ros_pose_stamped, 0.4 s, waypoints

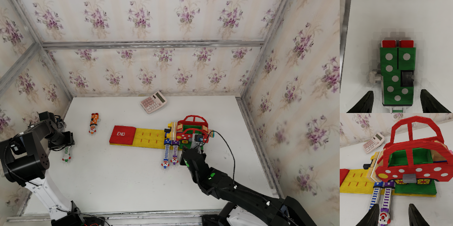R 286 -158 137, 88 11 -45, 0 -97 -24, 43. L 378 478 23, 25 7 -97, 26 -97 0, 66. Camera -126 -59 878, 65 -2 -76, -2 -100 1
right_pose: {position: {x: 0.2856, y: -0.1581, z: 0.1367}, orientation: {x: -0.850, y: 0.065, z: -0.512, w: 0.103}}
right_gripper: {position: 0.0425}
left_pose: {position: {x: 0.3780, y: 0.4777, z: 0.0235}, orientation: {x: -0.983, y: -0.130, z: -0.128, w: 0.018}}
left_gripper: {position: 0.0656}

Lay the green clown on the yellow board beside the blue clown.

right_pose: {position: {x: 0.2691, y: -0.1313, z: 0.1434}, orientation: {x: -0.869, y: 0.099, z: -0.407, w: 0.264}}
right_gripper: {position: 0.0417}
left_pose: {position: {x: 0.3832, y: 0.4760, z: 0.0185}, orientation: {x: -0.983, y: -0.126, z: -0.130, w: 0.018}}
left_gripper: {position: 0.0018}
